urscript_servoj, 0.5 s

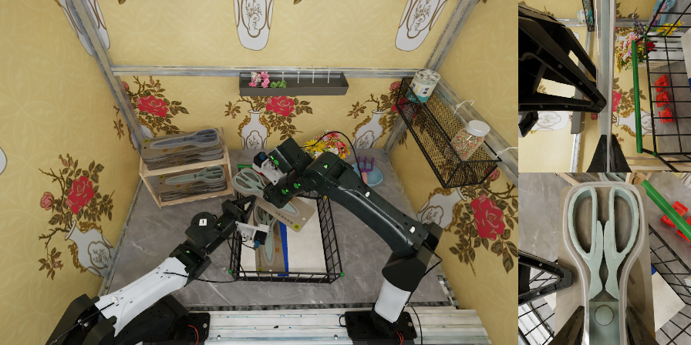R joints 49 103 116 -70 0 0, 294 19 280, 35 40 -84, 74 -67 -1, 38. L joints -37 59 27 33 5 89, 283 74 263, 75 -66 0, -1 -1 -100, 3. Camera -127 57 884, 64 0 -77, -1 -100 0
servoj([0.8488, 1.8005, 2.0244, -1.2233, -0.0047, 0.0000]) # right
rq_move(148) # right
servoj([-0.6534, 1.0276, 0.4657, 0.5685, 0.0802, 1.5494]) # left
rq_move(247) # left

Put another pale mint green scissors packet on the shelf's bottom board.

servoj([0.8541, 1.8133, 2.0328, -1.2394, 0.0045, -0.0058]) # right
rq_move(255) # right
servoj([-0.6539, 1.0284, 0.4654, 0.5470, 0.0793, 1.5664]) # left
rq_move(255) # left
